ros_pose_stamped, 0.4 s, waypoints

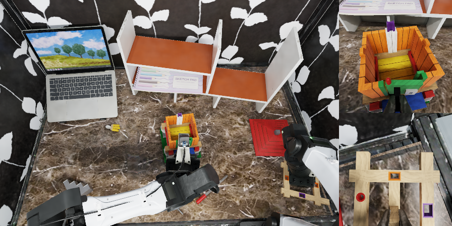R 155 -433 86, -21 -54 -82, -95 31 4, 12. L 260 -15 142, 87 -7 -49, -7 -100 0, 8. Camera 22 40 818, 49 -2 -87, -3 -100 1
right_pose: {position: {x: 0.1553, y: -0.4334, z: 0.0862}, orientation: {x: 0.564, y: -0.768, z: 0.161, w: 0.256}}
right_gripper: {position: 0.0119}
left_pose: {position: {x: 0.2600, y: -0.0145, z: 0.1421}, orientation: {x: 0.862, y: -0.031, z: 0.506, w: 0.020}}
left_gripper: {position: 0.0077}

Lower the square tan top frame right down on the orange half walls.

right_pose: {position: {x: 0.2484, y: -0.3685, z: 0.1767}, orientation: {x: 0.797, y: -0.567, z: 0.174, w: 0.115}}
right_gripper: {position: 0.0000}
left_pose: {position: {x: 0.2600, y: -0.0145, z: 0.1422}, orientation: {x: 0.862, y: -0.031, z: 0.506, w: 0.020}}
left_gripper: {position: 0.0000}
